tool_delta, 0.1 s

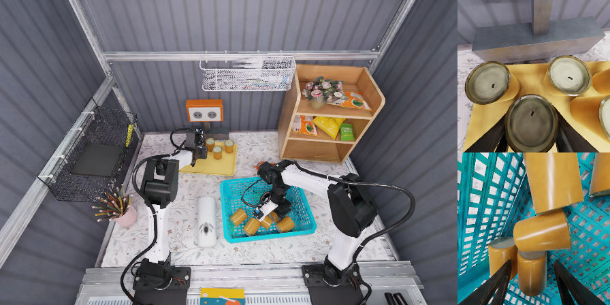R 182 824 346, -1 97 -24, -57 19 80, 64. L -159 833 699, 9 71 70, 99 -1 -13, 50. Camera 873, -1 77 63, 100 1 0

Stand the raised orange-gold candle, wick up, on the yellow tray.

R495507520498500500499 L496500503500500500513
